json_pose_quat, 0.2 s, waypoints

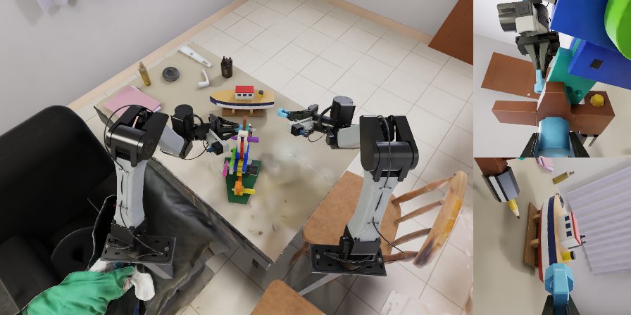R 460 -146 109, 48 85 -22, 44 -1 90, 10. L 393 36 103, 20 -98 -8, -31 1 -95, 24. Camera -189 0 857, 53 3 -85, 5 -100 -1
{"right": {"position": [0.460, -0.146, 0.109], "rotation": [0.037, 0.345, 0.702, 0.623], "gripper": 0.010}, "left": {"position": [0.393, 0.036, 0.103], "rotation": [0.037, 0.184, -0.710, 0.679], "gripper": 0.024}}

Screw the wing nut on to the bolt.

{"right": {"position": [0.434, -0.124, 0.109], "rotation": [0.038, 0.222, 0.727, 0.648], "gripper": 0.000}, "left": {"rotation": [0.037, 0.183, -0.710, 0.679], "gripper": 0.000}}
